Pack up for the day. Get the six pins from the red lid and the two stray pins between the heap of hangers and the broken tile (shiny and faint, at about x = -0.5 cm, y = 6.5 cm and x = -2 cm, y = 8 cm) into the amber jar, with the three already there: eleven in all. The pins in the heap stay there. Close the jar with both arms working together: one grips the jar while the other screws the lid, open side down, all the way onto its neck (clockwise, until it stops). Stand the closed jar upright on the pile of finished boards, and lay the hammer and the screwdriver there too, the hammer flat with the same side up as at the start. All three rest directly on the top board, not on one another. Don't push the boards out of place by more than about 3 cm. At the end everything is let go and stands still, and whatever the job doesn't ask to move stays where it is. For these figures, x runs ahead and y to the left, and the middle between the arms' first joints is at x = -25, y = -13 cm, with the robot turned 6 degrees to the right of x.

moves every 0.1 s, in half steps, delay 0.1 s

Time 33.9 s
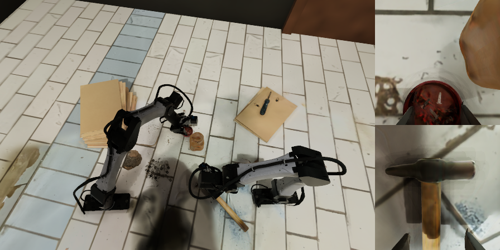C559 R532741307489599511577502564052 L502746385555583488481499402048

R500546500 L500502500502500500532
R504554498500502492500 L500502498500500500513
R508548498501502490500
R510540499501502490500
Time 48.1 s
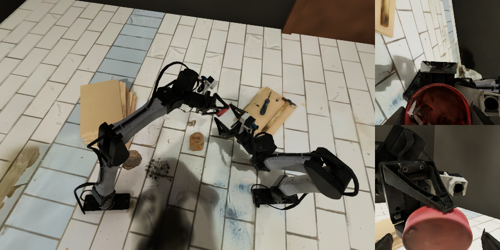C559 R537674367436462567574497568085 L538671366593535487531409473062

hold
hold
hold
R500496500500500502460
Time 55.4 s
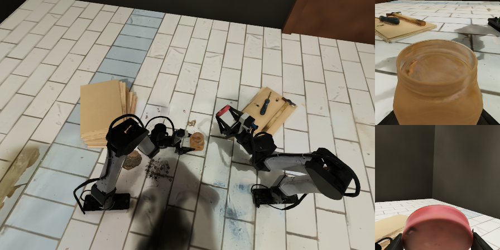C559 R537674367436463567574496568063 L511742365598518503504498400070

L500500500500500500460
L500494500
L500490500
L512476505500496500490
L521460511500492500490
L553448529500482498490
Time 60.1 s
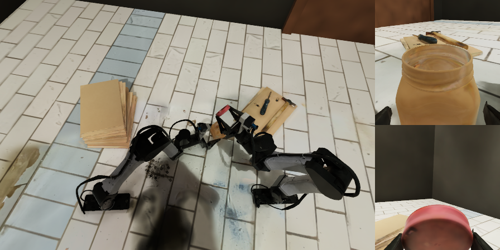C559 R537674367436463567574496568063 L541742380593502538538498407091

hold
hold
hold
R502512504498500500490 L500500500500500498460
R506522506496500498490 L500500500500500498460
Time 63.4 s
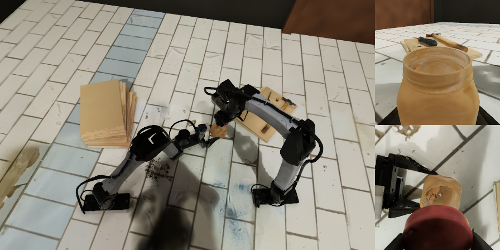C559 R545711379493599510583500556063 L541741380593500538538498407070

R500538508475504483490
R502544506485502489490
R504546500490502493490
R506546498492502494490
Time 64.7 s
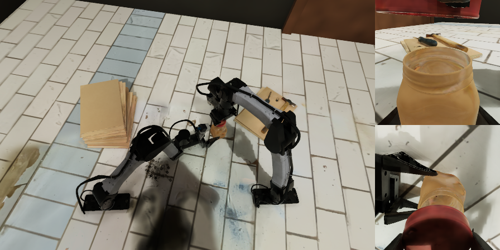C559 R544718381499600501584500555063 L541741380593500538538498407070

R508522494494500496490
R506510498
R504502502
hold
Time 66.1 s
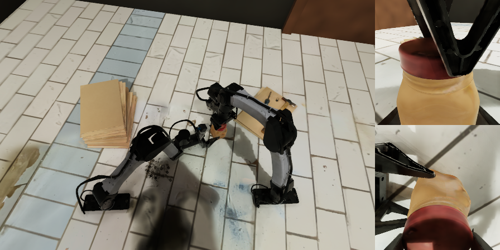C559 R546726381502600498580500560063 L541741380593500538538498407070

R502508496
R502502496
R502498494
R502498494
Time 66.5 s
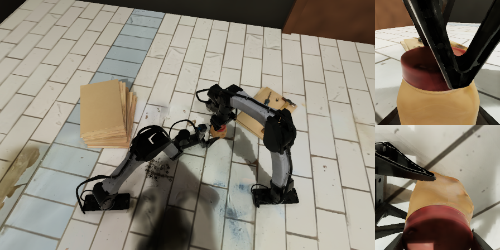C559 R546728381501600498579500561063 L541741380593500538538498407070

R502498494
R502498494498508500490
R502498494498520500490
R500498494500548500490
R500498494500574500490
R500498494500594500490
R500498494500606500490
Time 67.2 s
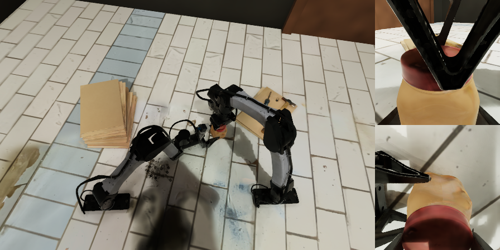C559 R545728381501600498590500543063 L541741380593500538538498407070

R498498494500612498490
R498498494500616498490
R498498496500616498490
R498498498500618498490
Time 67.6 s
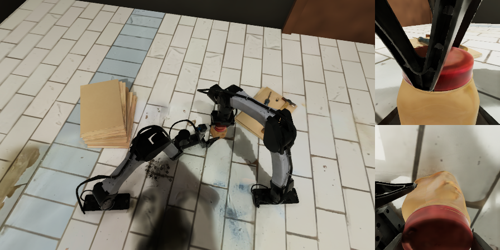C559 R544728380500600498600500493063 L541741380593500538538499407070

R498498498500616498490
R496498500502616498490
R496498500502606498490
R498496500500596496490
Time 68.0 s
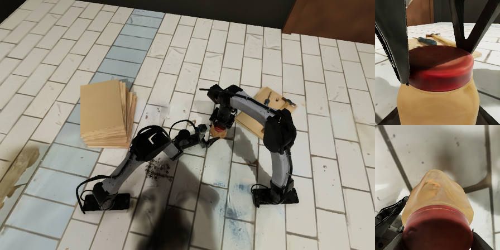C559 R543728380499600498583500444063 L541741380593500537537499407070

R498496500500580496490
R498496502502570496490
R498498502502552496490
R498498502502540496490
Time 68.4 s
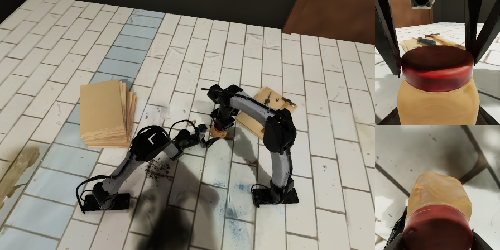C559 R542728380498600498558500418063 L541741380593500537537499407070

R498498502500528496490
R498496502500520496490
R498496502502514496490
R498496502502512496490
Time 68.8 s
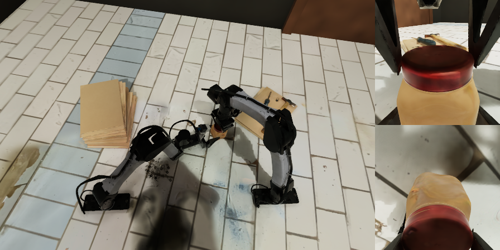C559 R542728380498600498550499413063 L541741380593500537537499407070

R498496502502512496490
R498496504502512496490
R500496504502510496490
R500496506502510496490 L498500504
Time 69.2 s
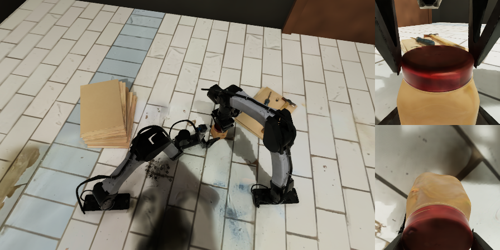C559 R542728380499600498549499413063 L541741379593500536536498407070

R500498508502510498490 L498500504
R500496508504508498490 L498500506
R500498506504508500490 L498500506
R498498506502508500490 L498498506
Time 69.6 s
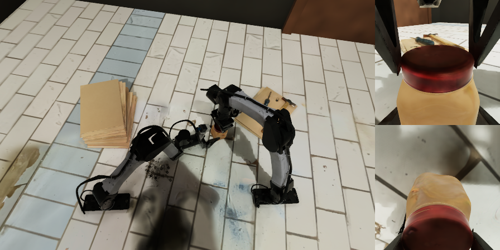C559 R542728380500600498548498412063 L541741379593500536536498407070

R500498504502506500490 L498498504
R500498504502506502490 L498498506
R500498504502506502490 L498498506
R500498502500506502490 L498498506
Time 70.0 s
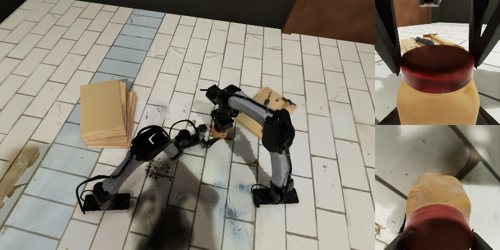C559 R542728380501600498548498412063 L541741379593500536536498407070

R500498502500510502490 L498498504
R500498502500514502490 L498498504
R500498502500518502490 L498498504
R500498502500520502490 L498500506
R500498502500520502490 L498498506
R500498504500520502490 L498498506
R500498504500518502490 L498498506
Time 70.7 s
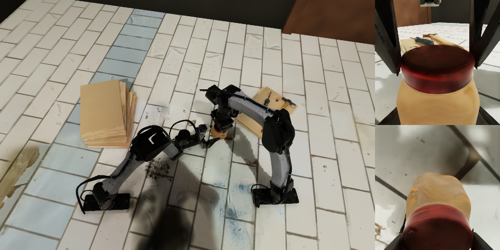C559 R542728379501600498547498412063 L541741379594500535535498407070

R502498504500518502490 L498498506
R502498504500516502490 L498498504
R502498504500512502490 L498500504
R502498504500508502490 L498500506
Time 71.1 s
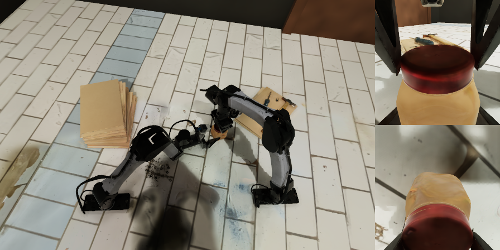C559 R542728379501600498543498410063 L542741379594500535535498406070

R502498504500506502490 L498500506
R504498504 L498500504
R502498504 L498498504
R502498504 L498500504
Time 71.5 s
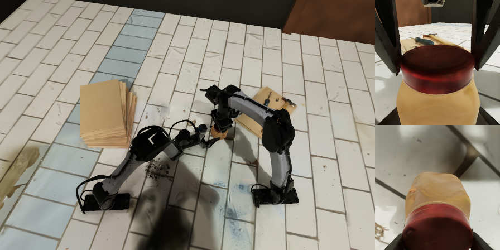C559 R542728379501600498542498409063 L542741379593500536536498407070

hold
hold
hold
hold
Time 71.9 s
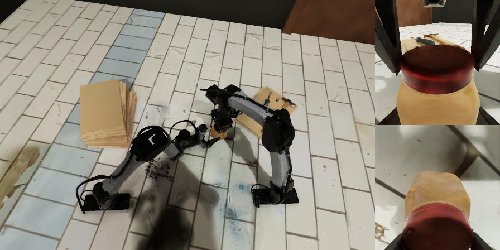C559 R542728379500600497541498409062 L542741379593500537537498407070

R502500502502508500490
R502500502502512498490
R502500502502516498490
R502500502502520498490
R504500502502516498490
R504500502502508498490
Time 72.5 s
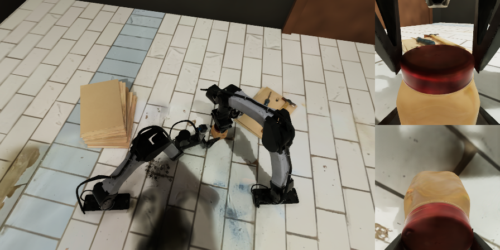C559 R541728380499600497535498406062 L542741379593500537537498407070

hold
hold
hold
hold
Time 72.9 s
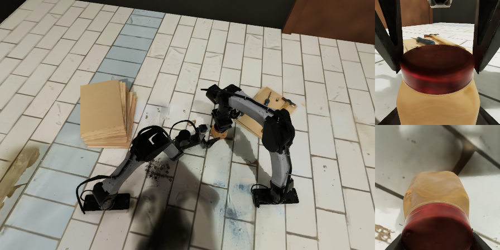C559 R541728380499600497532498405062 L542741379593500537537498407070

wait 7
R504500500502504498490 L500500498500500502522
R504500500500510498490 L500498498500500502522
R504500498500508496490 L502494496500502500518
R493500488498484498490 L513478487500514492500
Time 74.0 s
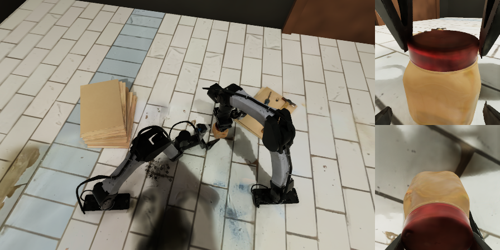C559 R544728383500600500514500401062 L540744382590504544544499410091

R485496481496470500490 L515480483500516492500
R483490479494466500490 L515480481500516494500
R489472481494462502490 L515480483498516494500
R491456486494460504490 L515480485500514494500
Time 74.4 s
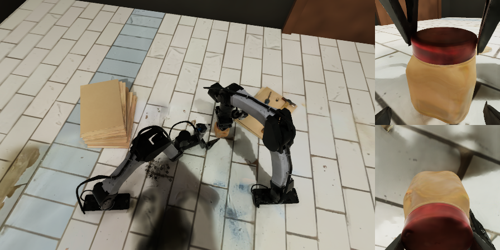C559 R545727384502600502510501401062 L540744381590504543543499410091

R510442493494458506490 L513478487500512494500
R530434502494454508490 L508474490500510494500
R559436513494450508490 L502466494500506494500
R579436522495444510490 L498456496
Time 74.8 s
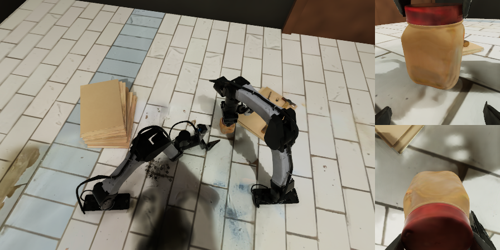C559 R552720387504600501506500400062 L540744380592504539539499408091

R591444527495440512490 L486442493498500502500
R593450531497438512490 L471432488496500508500
R582470536499436512490 L453426482493500516500
R572492538497434512490 L439428477493500522500
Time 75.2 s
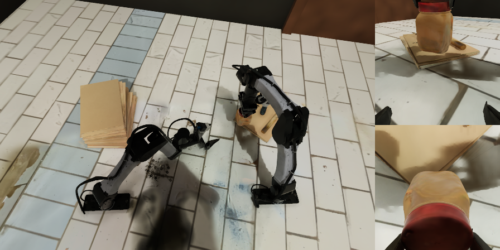C559 R577713397504600502505501400062 L537736378592510538538496408091

R546524536493432510490 L437434475495500524500
R524550537492434510490 L441438475499500524500
R493566526490436509490 L455456480501500518500
R473562515490440509490 L467470484501502512500
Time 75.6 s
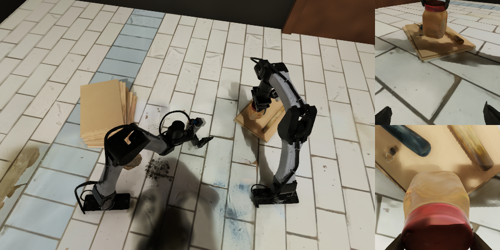C559 R590716404504600504510503401062 L528727375590523537539496408091

R462544500490444509490 L479492489501502510500
R459538488486446509490 L484506491500500508500
R459536482484448509490 L490506492
R459532480486450509490 L490504492
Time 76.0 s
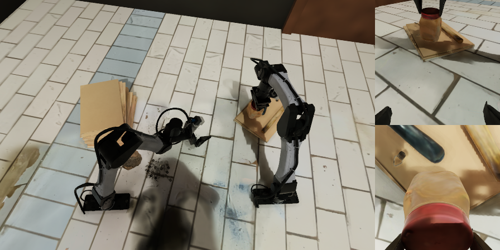C559 R591720408504600505514505401062 L526724374589526537539497408091

R459528480486450509490 L492504492
R459526478486450509490 L492502492
R459524478486450509490 L494500496
R459524478486452509490 L496498498
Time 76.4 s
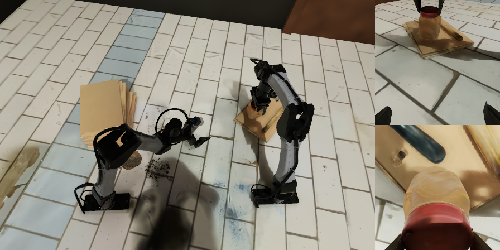C559 R591720408504600505515505401061 L525725374589527536539497408091

R461522480486454509490
R469518484490458507490
R477510489494462506490
R486500493498468504490
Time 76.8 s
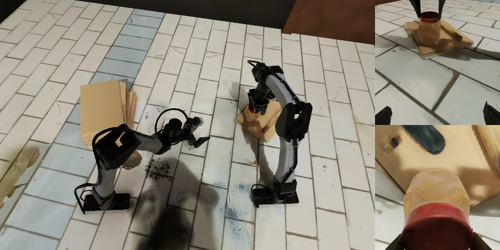C559 R587723406500600500524500403061 L525724373589527536538498408091

R496496498500474502490
R500496500500480500490
R500496500500484500490
R502496500500490500490
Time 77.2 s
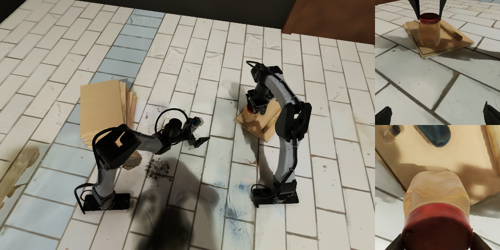C559 R587723406499600500531500405061 L525724373589527536538498408091

R500496502502494500490
R502496502
R502496502
R502498502
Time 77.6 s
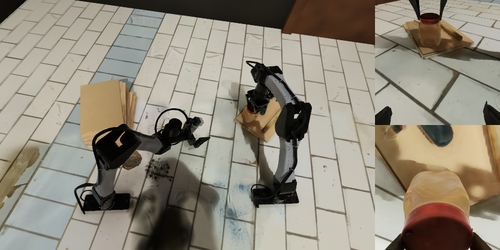C559 R587723405499600499535500406061 L525724373589527536538498408091

R500496502
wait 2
R502500502
R502502500
R500504498
R500504500
R500500502502500500524
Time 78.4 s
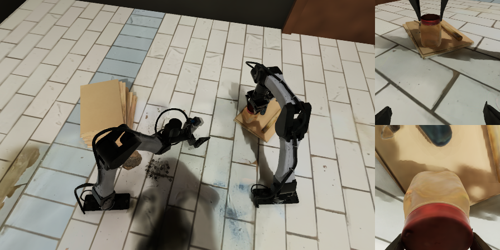C559 R587724405499600498535499406061 L525724373589527536538498408091

R500500502502500500524
R502500502502502500519
hold
R500492502
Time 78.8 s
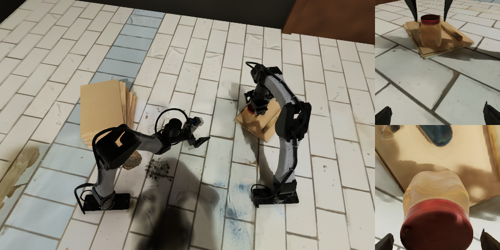C559 R587725405499600499535499406084 L525724373589527537539498408091

R500486500
R500468502
R500450506506500500500
R499424514518500501500
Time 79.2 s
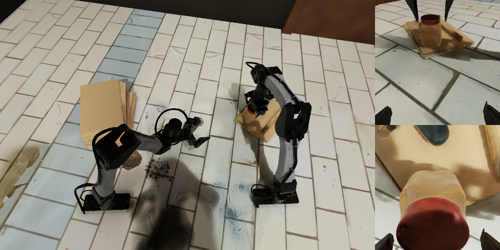C559 R587723404499600497535498406084 L525724373589527537539498408091

R499412516528500503500
R499400512536500504500
R499386510544500506500
R500408502536500504500
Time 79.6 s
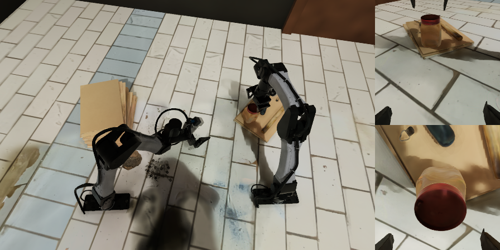C559 R586713406497600509535509407084 L525724373589527537539498408091

R500440496524500503500
R500476496510500501500
R500492496
R500492498
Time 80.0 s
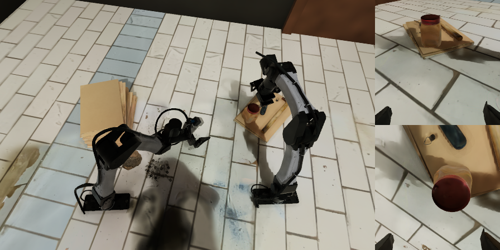C559 R586704406496598522535522409084 L525724373589527537539498408091

R500490500
R500490500
R500490500
R500492500
R500492500
R500492500
R500494500
R500496500
hold
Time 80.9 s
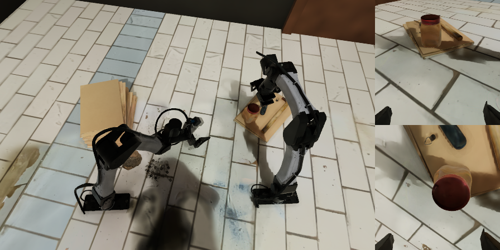C559 R586703406496597523535523409084 L525724373589527537539498408091

hold
hold
hold
hold
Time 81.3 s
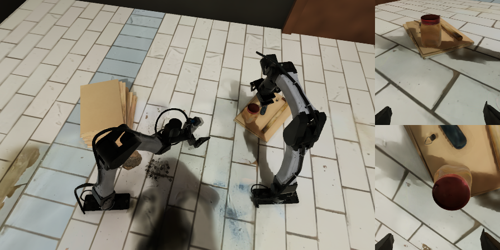C559 R586703406496597523535523409084 L525724373589527537539498408091

hold
hold
hold
hold
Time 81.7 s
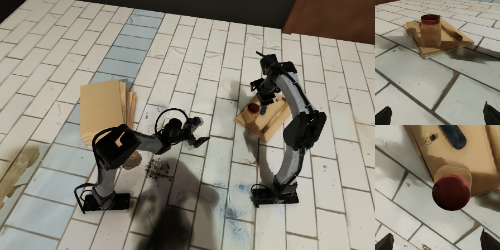C559 R586703406496597523535523409084 L525724373589527537539498408091

hold
hold
hold
hold
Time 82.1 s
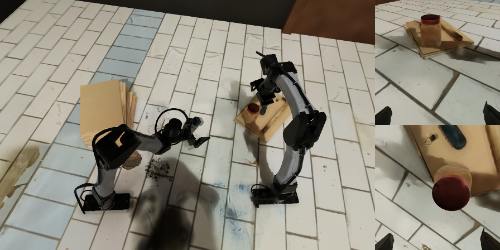C559 R586703406496597523535523409084 L525724373589527537539498408091

done
